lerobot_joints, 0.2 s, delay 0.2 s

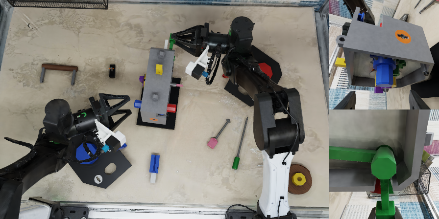R joints 11 134 92 41 -73 -91, 508 -38 187, 11 99 -1, 2 1 100, 20. L joints -14 83 23 46 49 85, 304 99 165, 44 -89 -15, -31 1 -95, 59. Camera 33 -11 1002, 30 0 -95, 3 -100 1
{"right_j1.pos": 10.9, "right_j2.pos": 134.5, "right_j3.pos": 91.7, "right_j4.pos": 41.1, "right_j5.pos": -72.6, "right_j6.pos": -91.1, "right_grip.pos": 21, "left_j1.pos": -13.8, "left_j2.pos": 83.3, "left_j3.pos": 23.5, "left_j4.pos": 46.1, "left_j5.pos": 49.5, "left_j6.pos": 85.4, "left_grip.pos": 62}

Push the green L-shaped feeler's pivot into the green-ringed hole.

{"right_j1.pos": 11.4, "right_j2.pos": 134.8, "right_j3.pos": 92.5, "right_j4.pos": 40.5, "right_j5.pos": -72.3, "right_j6.pos": -91.1, "right_grip.pos": 0, "left_j1.pos": -13.8, "left_j2.pos": 83.3, "left_j3.pos": 23.5, "left_j4.pos": 46.1, "left_j5.pos": 49.5, "left_j6.pos": 85.4, "left_grip.pos": 63}
